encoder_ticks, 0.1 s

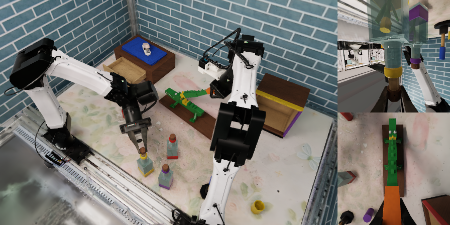R joints 19 120 122 -81 -21 -60, 397 -106 202, 5 40 -92, 99 -15 -1, 18. L joints -44 90 48 -28 69 -110, 97 -12 151, -57 -75 -34, 79 -61 3, 19. Camera -164 -296 817, 51 35 -78, 57 -82 0
2263,3417,3437,1128,1810,1360,18,1546,3076,2600,1734,2833,798,19

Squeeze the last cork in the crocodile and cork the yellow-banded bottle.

2259,3412,3416,1143,1834,1351,14,1544,3081,2594,1742,2815,793,7
